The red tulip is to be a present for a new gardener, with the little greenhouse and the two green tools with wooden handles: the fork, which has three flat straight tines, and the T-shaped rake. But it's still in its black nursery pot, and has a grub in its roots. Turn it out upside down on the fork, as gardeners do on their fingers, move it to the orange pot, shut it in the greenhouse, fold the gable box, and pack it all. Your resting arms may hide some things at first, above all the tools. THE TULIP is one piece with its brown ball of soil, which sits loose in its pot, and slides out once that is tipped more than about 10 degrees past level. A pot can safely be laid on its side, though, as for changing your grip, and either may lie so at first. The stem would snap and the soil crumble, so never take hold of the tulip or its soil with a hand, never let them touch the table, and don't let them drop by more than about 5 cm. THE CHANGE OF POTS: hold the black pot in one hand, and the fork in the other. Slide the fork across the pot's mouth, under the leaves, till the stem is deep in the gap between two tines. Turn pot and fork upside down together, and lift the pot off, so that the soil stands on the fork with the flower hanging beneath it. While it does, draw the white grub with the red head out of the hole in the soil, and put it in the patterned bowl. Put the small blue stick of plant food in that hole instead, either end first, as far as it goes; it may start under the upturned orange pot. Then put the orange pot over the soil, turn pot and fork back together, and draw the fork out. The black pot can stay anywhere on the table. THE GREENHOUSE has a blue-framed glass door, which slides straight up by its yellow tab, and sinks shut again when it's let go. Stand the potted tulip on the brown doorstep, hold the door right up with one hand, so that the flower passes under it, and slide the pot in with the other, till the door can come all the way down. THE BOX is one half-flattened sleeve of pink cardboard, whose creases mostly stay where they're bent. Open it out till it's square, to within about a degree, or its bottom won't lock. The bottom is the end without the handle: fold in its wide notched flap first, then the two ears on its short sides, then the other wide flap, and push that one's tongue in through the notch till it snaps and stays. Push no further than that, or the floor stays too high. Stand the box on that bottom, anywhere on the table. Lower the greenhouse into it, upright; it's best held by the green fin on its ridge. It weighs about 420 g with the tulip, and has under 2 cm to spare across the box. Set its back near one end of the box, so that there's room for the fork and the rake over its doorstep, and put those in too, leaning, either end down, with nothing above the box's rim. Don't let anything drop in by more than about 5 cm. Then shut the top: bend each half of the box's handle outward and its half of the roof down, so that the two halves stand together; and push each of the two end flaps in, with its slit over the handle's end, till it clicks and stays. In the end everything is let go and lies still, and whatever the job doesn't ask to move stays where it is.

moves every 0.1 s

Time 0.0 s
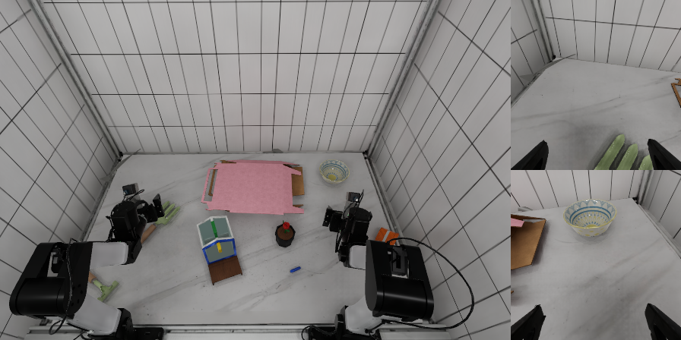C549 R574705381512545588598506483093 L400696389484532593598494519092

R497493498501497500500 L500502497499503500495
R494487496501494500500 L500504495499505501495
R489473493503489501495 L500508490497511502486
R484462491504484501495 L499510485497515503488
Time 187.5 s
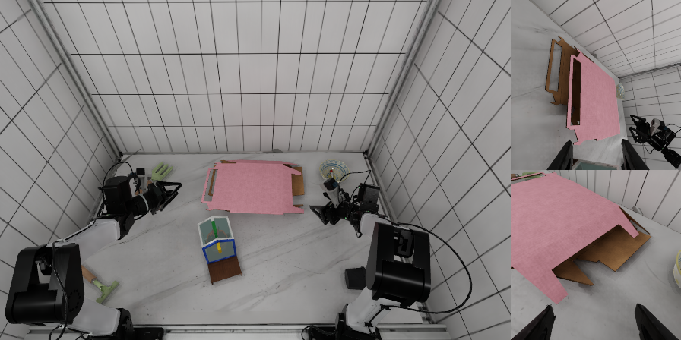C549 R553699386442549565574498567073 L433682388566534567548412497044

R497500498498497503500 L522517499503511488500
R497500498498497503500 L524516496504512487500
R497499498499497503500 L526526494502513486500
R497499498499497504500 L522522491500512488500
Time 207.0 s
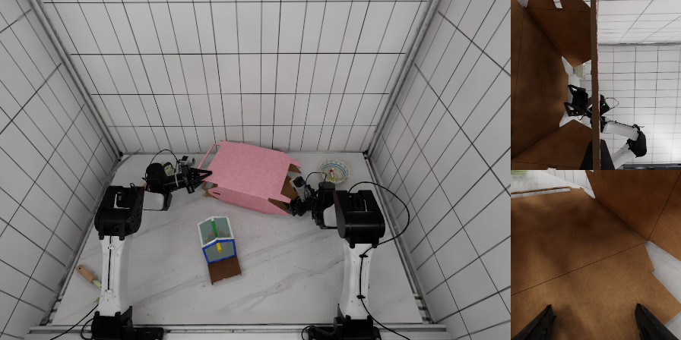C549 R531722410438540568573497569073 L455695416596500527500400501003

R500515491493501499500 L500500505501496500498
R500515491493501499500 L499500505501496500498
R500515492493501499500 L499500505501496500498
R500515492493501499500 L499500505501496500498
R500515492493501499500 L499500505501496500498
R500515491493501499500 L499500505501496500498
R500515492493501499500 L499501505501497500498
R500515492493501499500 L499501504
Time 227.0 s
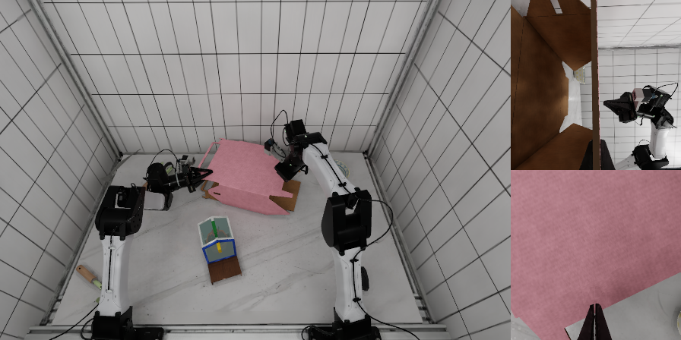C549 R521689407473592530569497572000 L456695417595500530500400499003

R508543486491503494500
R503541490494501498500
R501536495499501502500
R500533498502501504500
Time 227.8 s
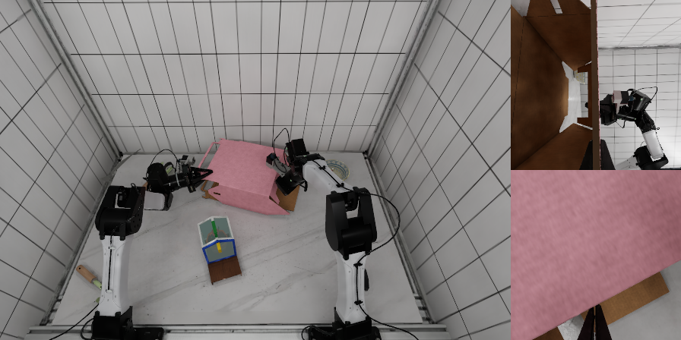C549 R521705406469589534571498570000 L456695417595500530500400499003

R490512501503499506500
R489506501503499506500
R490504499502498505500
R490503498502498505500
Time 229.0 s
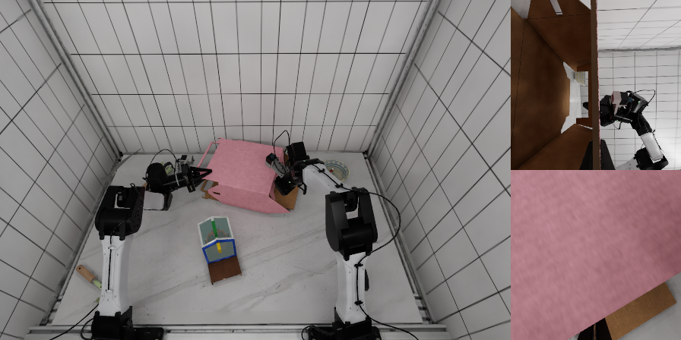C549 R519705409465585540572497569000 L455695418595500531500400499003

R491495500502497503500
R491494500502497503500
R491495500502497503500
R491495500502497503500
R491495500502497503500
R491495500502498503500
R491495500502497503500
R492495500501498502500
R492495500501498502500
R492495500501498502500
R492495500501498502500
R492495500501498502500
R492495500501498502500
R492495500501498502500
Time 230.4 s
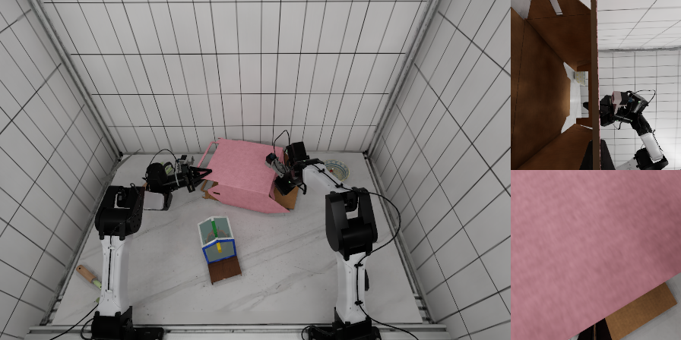C549 R519705409464584540572498569000 L455695418595500531500400499003

R493495500501498502500
R494496500
R497498500
hold
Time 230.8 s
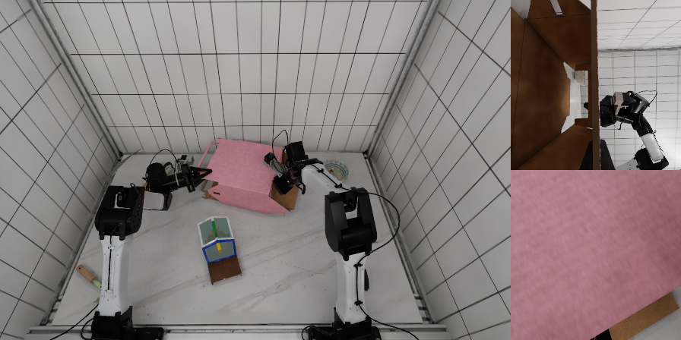C549 R517704409463584540571498570000 L455695418595500531500400499003

hold
R509503494499500500500
R517507488497500498500
R530508480495500498500
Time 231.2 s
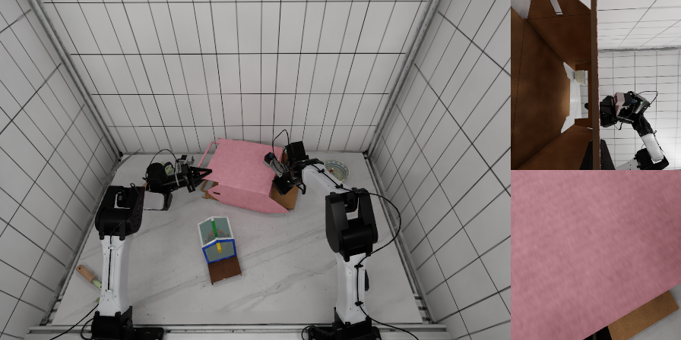C549 R517703408461583540571498571000 L455695418595500531500400499003

R543511474493502496500
R540515475493502495500
R548518474494504494500 L497500501
R550520471495504494500 L497500501
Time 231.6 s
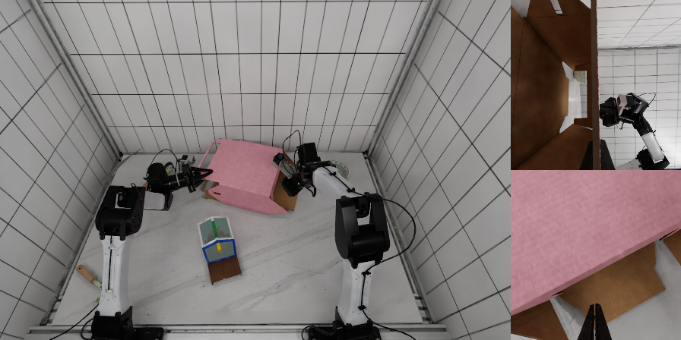C549 R525701403460582541571499570000 L456695418595500530500400499003

R542521475494503494500 L497500501
R536521470498504497500 L498500501
R531523464501506501500 L497500501
R526526463499505501500 L498500501
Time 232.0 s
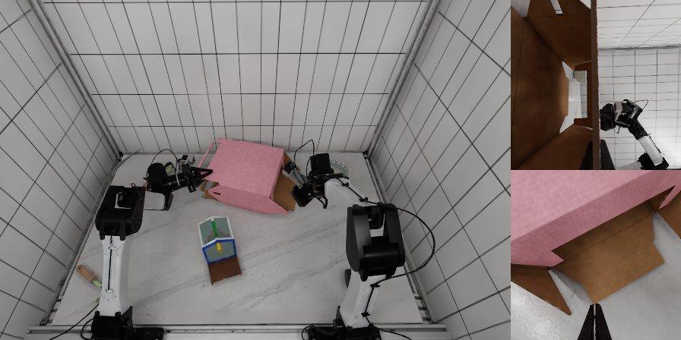C549 R532703394459581543573500568000 L456695418595500530500400499003

R520522466504506504500 L497500501
R516520469509507507500 L497500501
R515524467507508506500 L497500501
R506523472507508505500 L497500501
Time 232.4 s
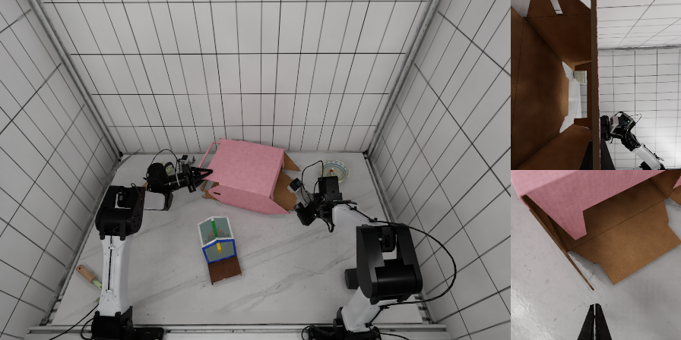C549 R533706382454573551574500567000 L456695418595500530500400499003

R498522481508508504500 L497500501
R489530483504508501500 L498500501
R481537486499507499500 L498500501
R489532496497508497500 L498500501
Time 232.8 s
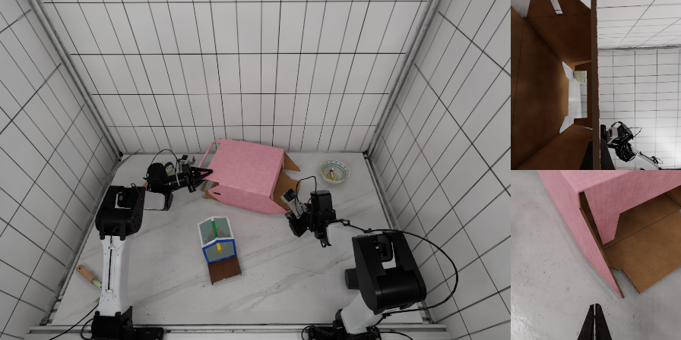C549 R523708377449565556573499568000 L456695418595500530500400499003

R497529508497510496500 L498500501
R503527515497511495500 L498501501
R511527519495510494500
R518525523494508494500
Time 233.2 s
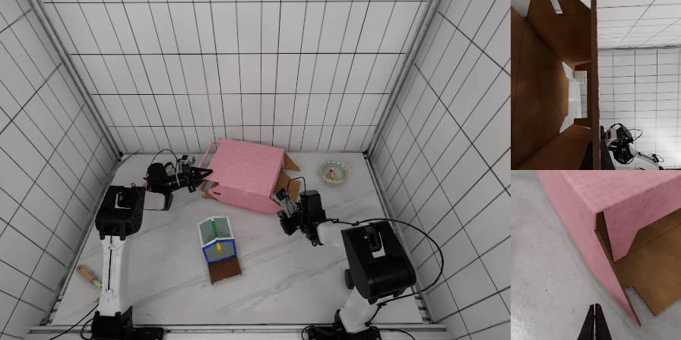C549 R518710381448563557574500567000 L456695418595500530500400499003

R523523528494508494500
R523526528493508494500
R515529525492507493500
R509530523492507492500
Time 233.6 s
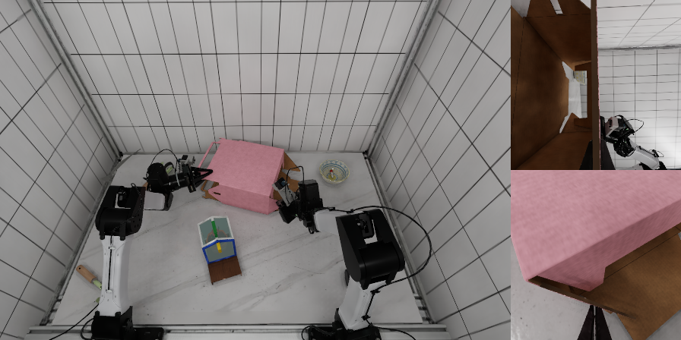C549 R518709392449562559575499566000 L456695418595500530500400499003

R504530518492507492500
R502530516492508492500
R502530511492508493500
R504529509493508493500
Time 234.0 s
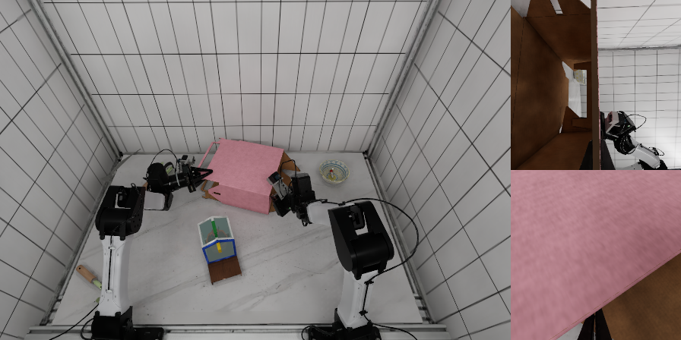C549 R513710398450563559576499565000 L456695418595500531500400499003

R523523509495506495500
R539517510497504497500
R552516510497502498500
R556518509497501498500
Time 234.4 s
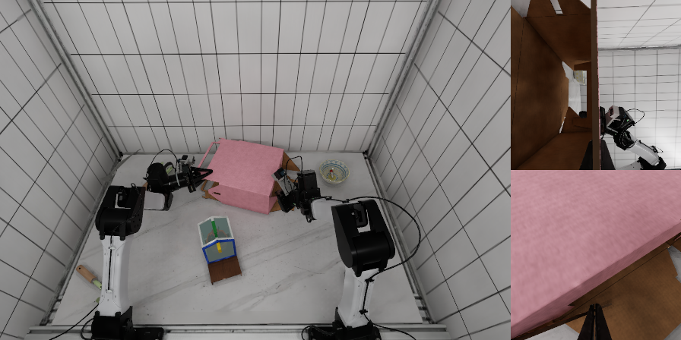C549 R520708402449560561576499565000 L456695418595500531500400499003

R550521505497500497500
R538525499495499497500
R532527496494499497500
R527528495493499497500
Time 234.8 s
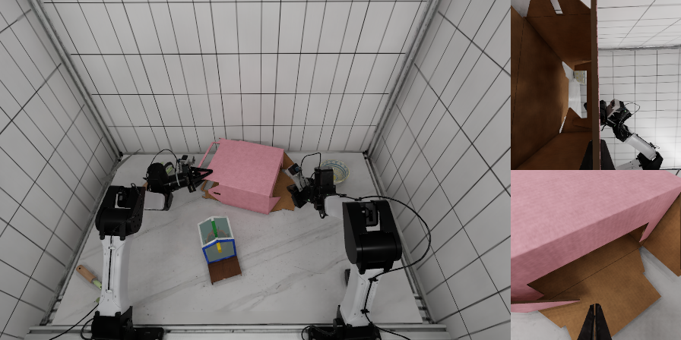C549 R529705405446556563575498566000 L456695418595500530500400499003

R526529495492500496500
R525530495492502496500
R519525495493503496500
R513521495495503496500
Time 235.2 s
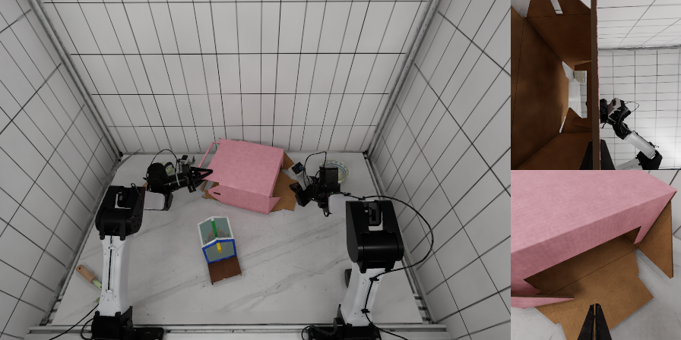C549 R531703406444554563573497568000 L456695418595500530500400499003

R512521495494503496500
R515522495494504496500
R516522496494504496500
R516522496494505496500
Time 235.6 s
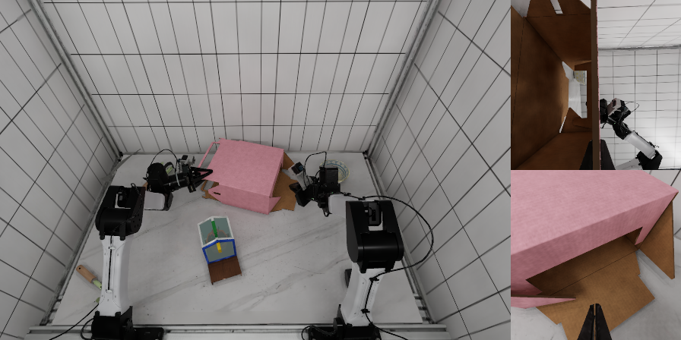C549 R531703405443554562573498568000 L456695418595500530500400499003

R516522496494505496500
R516522496494505496500
R517522496494505496500
R517522496494505496500
R516522496494505496500
R516522496494505495500
R516522496494505495500
R517522496494505495500
R517522496494505495500
R500500500500500500500
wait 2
R507506500498503498500
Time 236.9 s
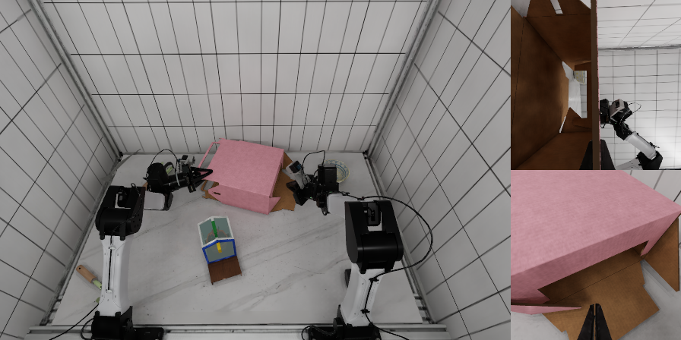C549 R528701406440551561570497571000 L456695418595500530500400499003

R512511500497504497500
R517519499495506496500
R525532496491508493500
R529538494489509492500
R526538493489509492500
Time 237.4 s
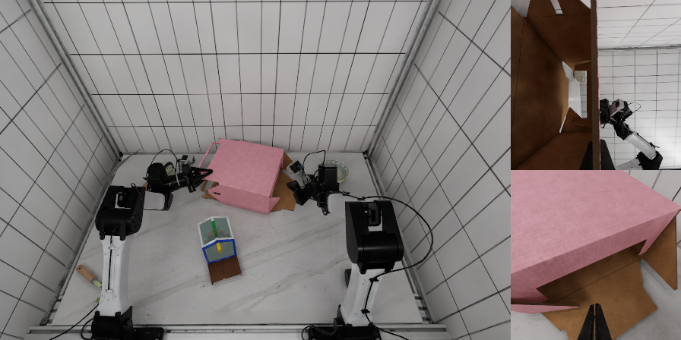C549 R529701406441552562571497570000 L456695418595500530500400499003

R524536493490508493500
R519535492490507494500
R518534492490506494500
R518534492490506494500
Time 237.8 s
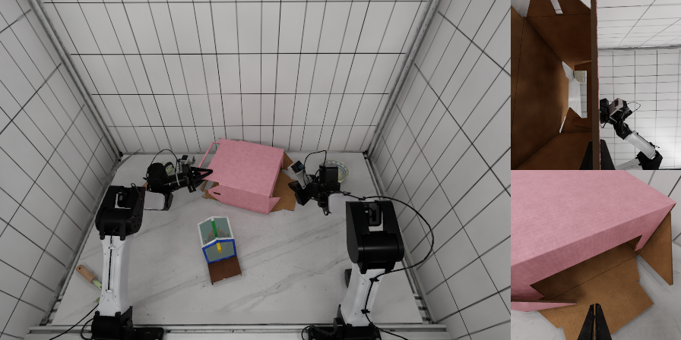C549 R530701406442552562572497569000 L456695418595500530500400499003

R518534492490506494500
R517533492491506494500
R517533492491506494500
R517533492491506494500
R517533492491505495500
R517533492491505495500
R517533492491505495500
R516533492491505495500
R516533492491505495500
R516533492491505495500
R516533492491505495500
R500500500500500500500
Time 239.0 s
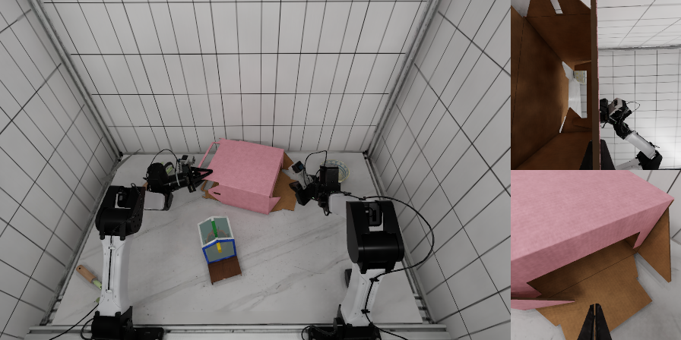C549 R531702406443553563573497568000 L456695418595500530500400499003

R500500500
R498498500
hold
R501502500499500500500
R504508498498501499500
R505512497497502498500
R505512497497502498500
R504511497497501498500
R504511497497501498500
R504511497497501498500
R503511497497501498500
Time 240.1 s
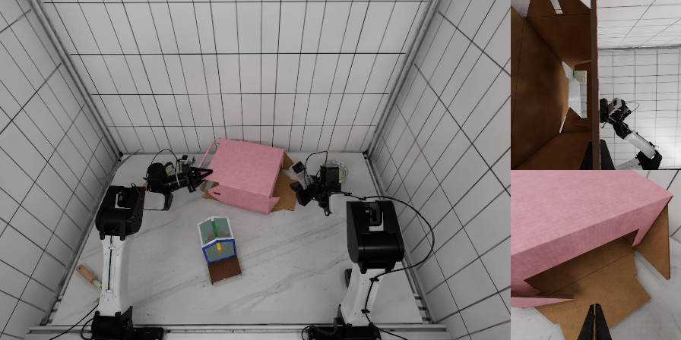C549 R532703406444554563573497568000 L456695418595500530500400499003

R503511497497501498500
R503511497497502499500
R503511497497502499500
R504511497497502499500
R504511497497502499500
R504510497497502498500
R503510497497501498500
R504510497497502499500
R504510497497502499500
R504510497497502499500
R503510497497501499500
R503510497497501499500
R503509498497501499500
R503509498497501499500
R503509498497501499500
R503509498497501499500
R503509498497501499500
R503508498
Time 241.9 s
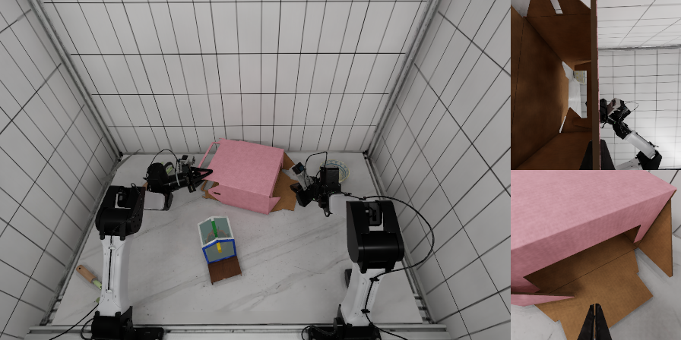C549 R532704405444555562573498568000 L456695418595500530500400499003

R502507499
R502504499
R501502500
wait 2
R507509506498500499500
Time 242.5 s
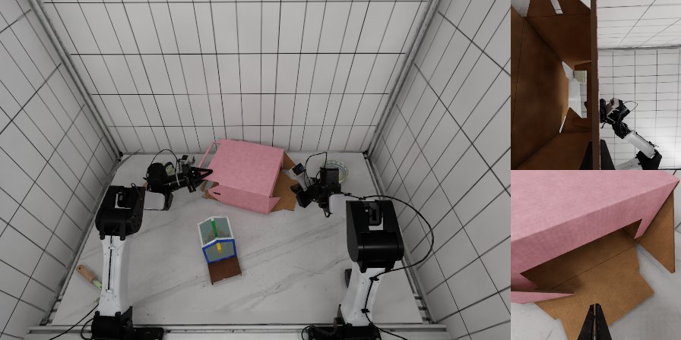C549 R532705405445556561574498568000 L456695418595500530500400499003

R514516511495500499500
R521514524496500499500
R523505533
R519495534
